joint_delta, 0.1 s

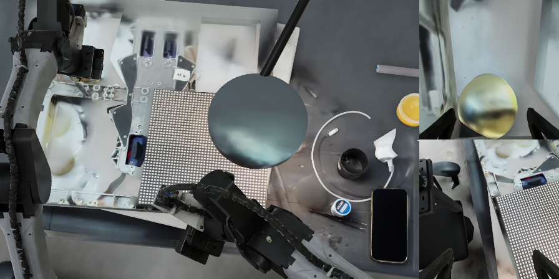R joints 58 96 75 -32 -12 -15, 204 83 175, 14 62 -77, 98 -22 0, 92. L joints 7 132 112 -49 3 7, 529 369 69, 35 -1 -94, 0 -100 1, 83. Camera 41 20 1076, 33 4 -94, 13 -99 0

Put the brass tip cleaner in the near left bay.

R500500500500500500501 L498511481535495491499
